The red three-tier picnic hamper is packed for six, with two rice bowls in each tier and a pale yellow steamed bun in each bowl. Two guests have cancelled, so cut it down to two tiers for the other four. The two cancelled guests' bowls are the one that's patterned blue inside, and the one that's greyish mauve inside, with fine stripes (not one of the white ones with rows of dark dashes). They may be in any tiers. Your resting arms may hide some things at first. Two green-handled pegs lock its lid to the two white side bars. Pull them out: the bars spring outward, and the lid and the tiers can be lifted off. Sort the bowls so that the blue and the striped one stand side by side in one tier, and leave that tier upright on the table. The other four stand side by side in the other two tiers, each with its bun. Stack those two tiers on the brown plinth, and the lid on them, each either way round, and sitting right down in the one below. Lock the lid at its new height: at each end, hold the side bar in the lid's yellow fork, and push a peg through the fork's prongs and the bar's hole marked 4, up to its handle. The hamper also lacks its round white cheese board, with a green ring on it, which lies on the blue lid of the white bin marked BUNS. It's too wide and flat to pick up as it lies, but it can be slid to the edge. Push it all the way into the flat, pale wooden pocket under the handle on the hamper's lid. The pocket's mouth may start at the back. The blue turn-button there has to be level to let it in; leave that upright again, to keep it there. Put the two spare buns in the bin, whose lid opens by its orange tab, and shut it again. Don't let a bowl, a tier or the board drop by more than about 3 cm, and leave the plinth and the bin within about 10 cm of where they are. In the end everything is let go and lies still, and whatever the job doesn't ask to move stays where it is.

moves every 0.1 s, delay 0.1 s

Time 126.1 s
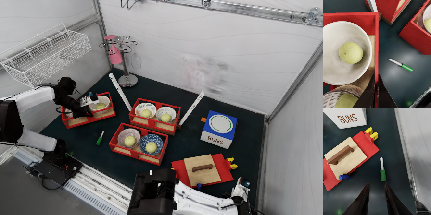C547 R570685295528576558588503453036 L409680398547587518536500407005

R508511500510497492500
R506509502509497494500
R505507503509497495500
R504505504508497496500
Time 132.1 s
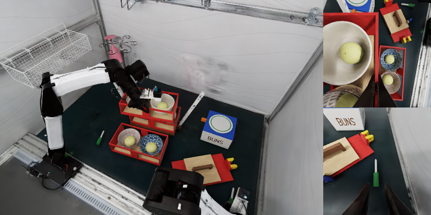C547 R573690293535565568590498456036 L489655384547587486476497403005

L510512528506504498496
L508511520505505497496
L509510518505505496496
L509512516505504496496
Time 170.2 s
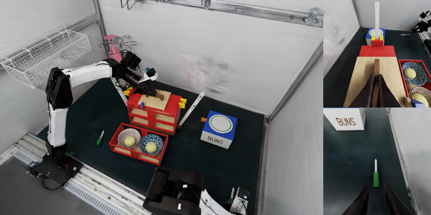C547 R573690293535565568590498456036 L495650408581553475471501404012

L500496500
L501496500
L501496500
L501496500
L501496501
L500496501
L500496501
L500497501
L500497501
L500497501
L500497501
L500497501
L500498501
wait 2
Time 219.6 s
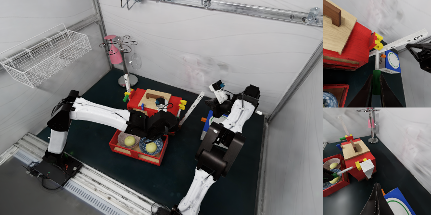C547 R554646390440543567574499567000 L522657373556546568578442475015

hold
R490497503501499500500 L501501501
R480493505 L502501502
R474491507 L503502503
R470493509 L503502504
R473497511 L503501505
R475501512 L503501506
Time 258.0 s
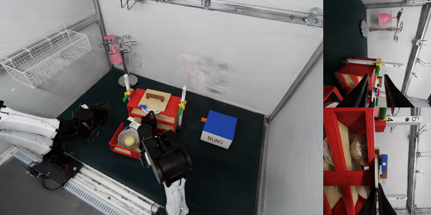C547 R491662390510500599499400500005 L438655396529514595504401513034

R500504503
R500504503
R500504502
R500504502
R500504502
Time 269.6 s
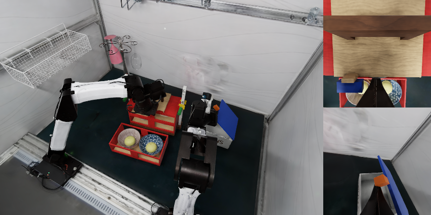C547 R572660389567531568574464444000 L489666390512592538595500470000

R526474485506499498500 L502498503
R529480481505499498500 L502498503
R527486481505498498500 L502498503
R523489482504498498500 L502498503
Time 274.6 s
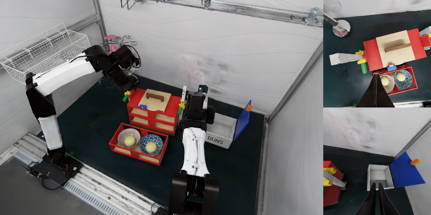C547 R552642377551549571586473457010 L464636404526588541583502444000

R459512496484499512514 L456495488494526502500
R458517496482499512507 L458497487494526501500
R457521494480499511515 L462500486495525500500
R457524491479499509515 L467501483495524498500
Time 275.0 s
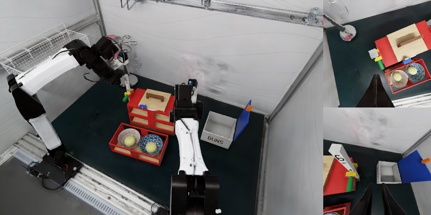C547 R538640379542559569590478463029 L449633411530587539574505433000

R457524489478498508508 L471503481495524498500
R458527486478498506516 L480503479495521497500
R459529484478498506515 L487503477495518497500
R459531482477497505508 L493503474494516496500
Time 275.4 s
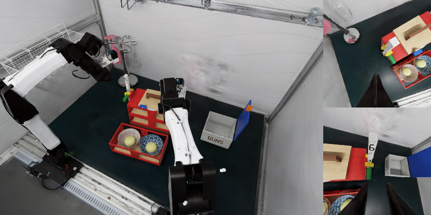C547 R523644378534571561594480472051 L440633414535586538565507424000

R461533480478496505511 L498503473493513496500
R461534478479495506511 L501503472492511497500
R461536476480495506506 L503504471491509497500
R462537476481494507500 L503504471491508497500
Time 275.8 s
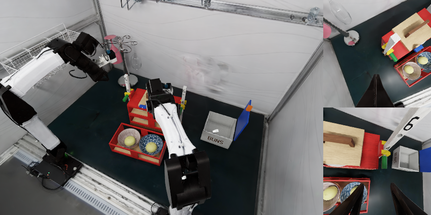C547 R511651374527581552596480481061 L438632414537585537561508421000

R462538476482493508500 L503504472491507497500
R464540474482493509500 L502504472491507497500
R475535477483495506500 L502504475491506498500
R477539476482495506500 L501504479493505498500
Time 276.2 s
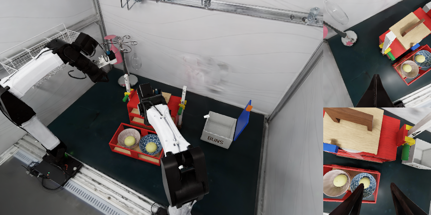C547 R501657370517587546599486490061 L438632411540585533558505419000

R479540477481495506500 L501504486494503499500
R478542475481494507500 L501503492496501500500
R480537478482495506500 L501501497
R484534480483496505500
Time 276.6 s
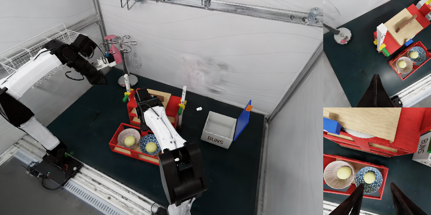C547 R496665366509592537600492496061 L438634407541587528556500417000

R486530483484496505500 L502499502
R489529483484497504500 L502499503
R491527484485497503500 L502499502
R492525484486497502500 L502499502
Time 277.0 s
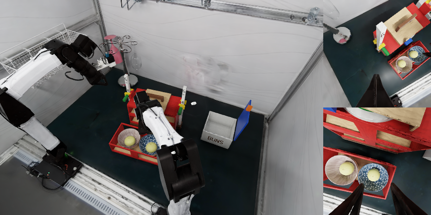C547 R492669365503595531600497499061 L438634407541587528556500417000

R494523484486497501500 L501499503
R495523484486497501500 L501499503
R496524484486497501500 L500499503
R496522484487497501500 L500500503
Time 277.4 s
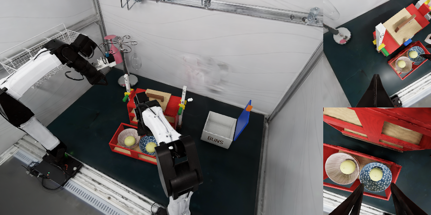C547 R490672364501596527600499501061 L438633407541587528556500417000

R497519484488498500500 L500501502
R499517485489498499500 L500501502
R500516485489498499500
R500516486489498499500
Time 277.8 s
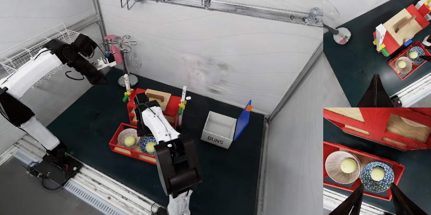C547 R490673364499597525600501502061 L439633407541587528556500417000

R500516485490498499500
R501513487491499498500
R501507489494499499500
R501503494496500499500
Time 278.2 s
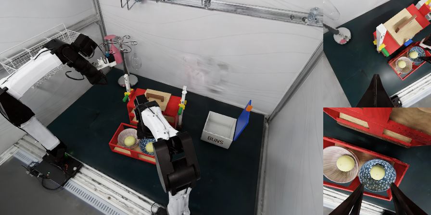C547 R490677361500598518600500503061 L438633407541587528557500418000

R501500497
hold
R500498501
R499498503
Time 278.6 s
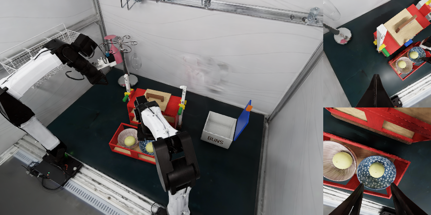C547 R490677359500599516600499503061 L438633408541587528557500418000

R499498503
R500498503
R500498503
R499498503
R499498503
R499498503
R500499502
hold
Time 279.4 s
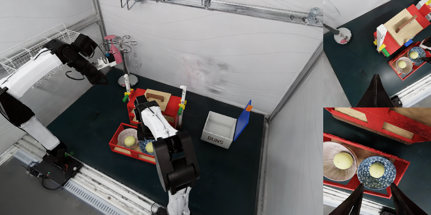C547 R490677360500599516600500503061 L438633408541587528557500418000

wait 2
R500509501
R500519502
R500528501
R501535499
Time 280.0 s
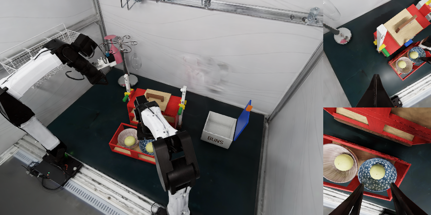C547 R490680361500599517600500503061 L438633408541587528557500418000

R500535499
R500532501
R499526502
R500521502
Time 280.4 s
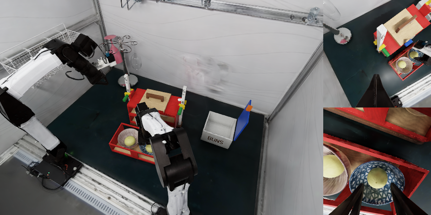C547 R490690360500599516600499503061 L438633408541587528557500418000

R500517501
R501516499
R502513498
R502510497
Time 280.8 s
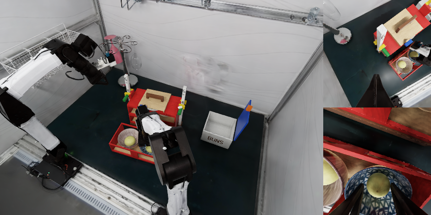C547 R489693361500598517600500503061 L438633408541587528557500418000

R502507497
R502507495
R502507495499500499495
R502506495499500499495
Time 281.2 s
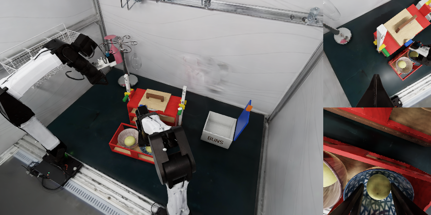C547 R489693362500598518600500503060 L438633408541587528557500418000

R502505495499500500493
R500503496499500500493
R499502497499500501493
R499502498500500501495
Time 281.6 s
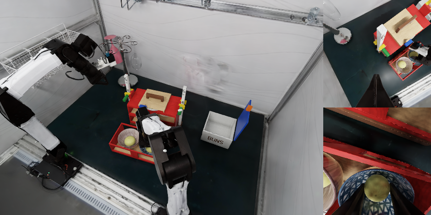C547 R490694361501598518600499502056 L438633408541587528557500418000

R500502498500500501495
R500488498500500500506
R500476498
R500462498
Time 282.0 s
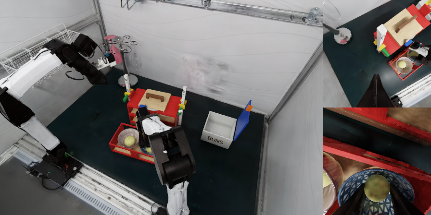C547 R490694361501598517600499502056 L438633408541587528557500418000

R500449499
R501439503503501500500
R503435502504502500500
R512431504505505498500
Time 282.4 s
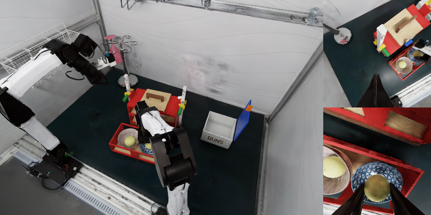C547 R489680362500598518600499502056 L438633408541587528557500418000

R520428505507509497500
R530427509508510497500
R540428512508511497500
R548433513507510497500
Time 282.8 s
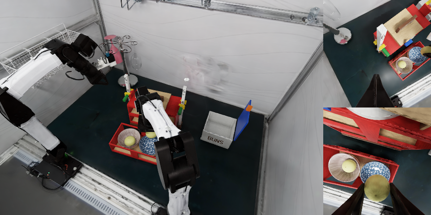C547 R496660368502597525600500493056 L438633408541587528557500418000

R551437512505509498500
R554448509503508497500
R556457508502507497500
R552473504500506496500
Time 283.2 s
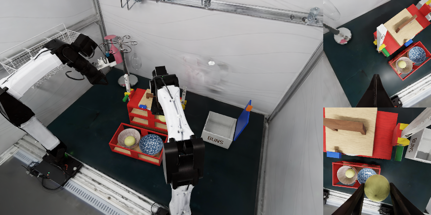C547 R512645374506595532598501481056 L438633408541587528557500418000

R548481503499506496500
R543485503500506495500
R542490506501507494500
R544494507502509493500
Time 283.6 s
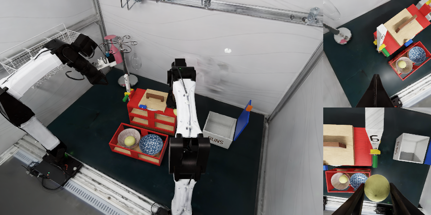C547 R528642376512595530596498471056 L438633408541587528557500418000

R546497508502510493500
R546500512503509492500
R546501517504508492500
R545502520505508492500
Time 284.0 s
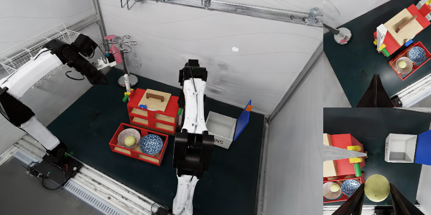C547 R540646378518595527592493462056 L438633408541587528557500418000

R544504521505506493500
R544505522505505493500
R544505522505504494500
R544505523505502494500
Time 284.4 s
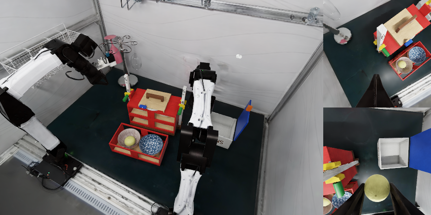C547 R553652382522595524589491455056 L438633408541587528557500418000

R543506523505501495500
R542507522506500495500
R541508521506499497500
R540510520506497498500
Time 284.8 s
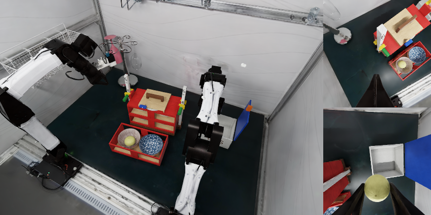C547 R566659386524594523587489453056 L438633408541587528557500418000

R537510520506496499500
R526503518506496499500
R521501517507495499500
R519498516508495499500
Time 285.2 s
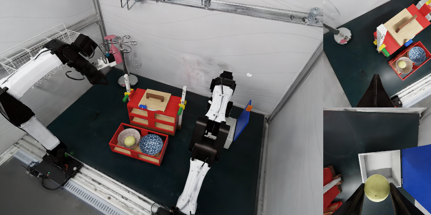C547 R576667388523594524588491453056 L438633408541587528557500418000

R518499515508495500500
R518502513506495500500
R516504511505496500500
R513502510504496500500
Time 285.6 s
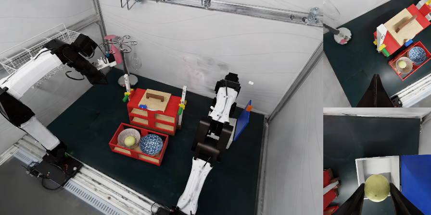C547 R580670390520594528590494456056 L438633408541587528557500418000

R510498511505496499500
R509497510505496499500
R510496510505496499500
R511498509505497500500
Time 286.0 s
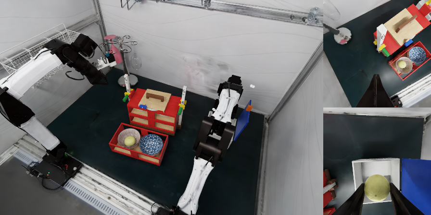C547 R582671391518594530591496458056 L438633408541587528557500418000

R510499508504497500500
R508496508504498499500
R505492508504498498500
R504490509504498498500
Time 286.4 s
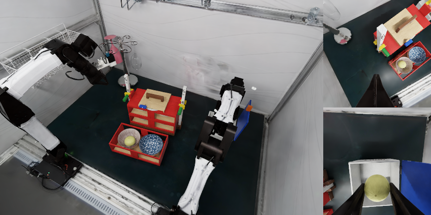C547 R583673391517594530591497459056 L438633408541587528557500418000

R504490508504498498500
R504490508504499498500
R503491507504499498500
R503493505503500499500
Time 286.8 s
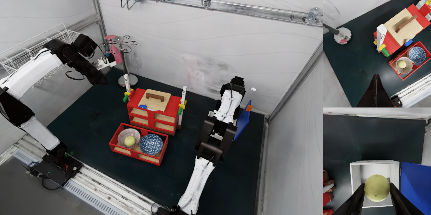C547 R584672392517593532591497460056 L438633408541587528557500418000

R502496503
R501497501
hold
hold
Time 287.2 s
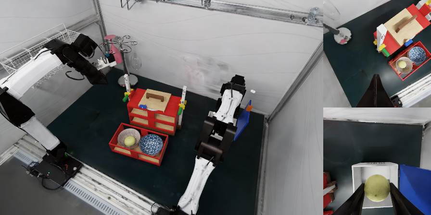C547 R584671393518593534592497460056 L438633408541587528557500418000

hold
R499512499
R499523500
R498533499
R498534499
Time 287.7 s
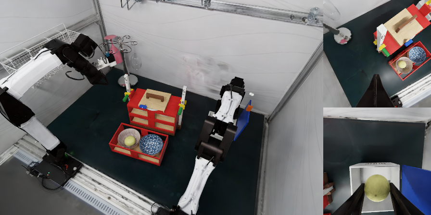C547 R584677393517593532592497460056 L438633408541587528557500418000

R500531502
R501529504503500499500
R502528505503500498500
R502531505
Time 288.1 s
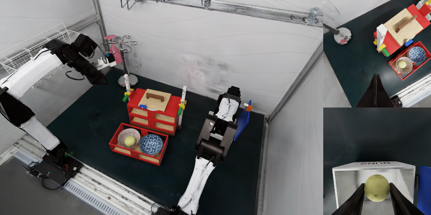C547 R584689392517593532592498460056 L438633408541587528557500418000

R501528504
R501526502
R500518501
R499510500
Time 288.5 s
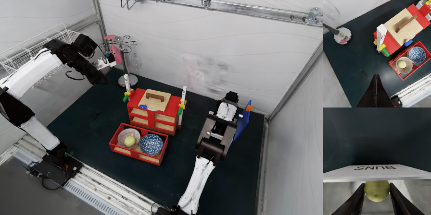C547 R584695393517593534592497460056 L438633408541587528557500418000

R499506499
R498506497
R497507496498500501514
R497507496498500501511
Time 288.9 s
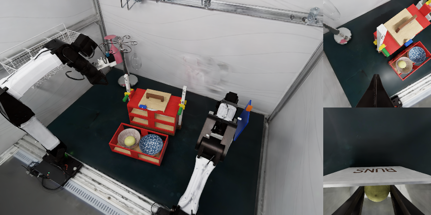C547 R585695394518592535592497460060 L438633408541587528557500418000

R497506496498500501506
R497506496
R498504497
R499502498
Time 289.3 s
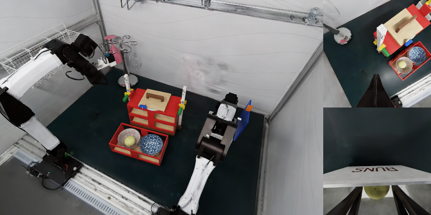C547 R584696393517593533592497460067 L438633408541587528557500418000

R499486499
R499471499
R499451499
R501435500
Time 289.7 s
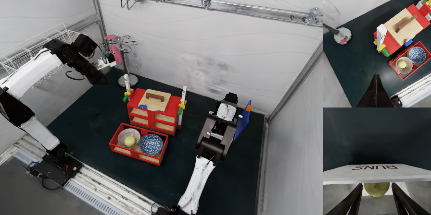C547 R584693393517593532592498460067 L438633408541587528557500418000

R492427496499498498500
R481426491497496497500
R465429484494495497500
R452428482493493495500
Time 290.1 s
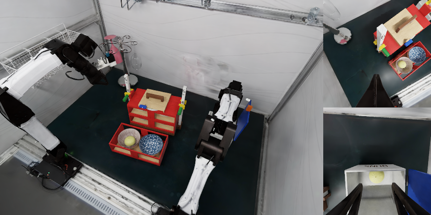C547 R582675394517593532592496462067 L438633408541587528557500418000

R462444483495494496500
R460446480497496496500
R458449476498498497500
R457450474
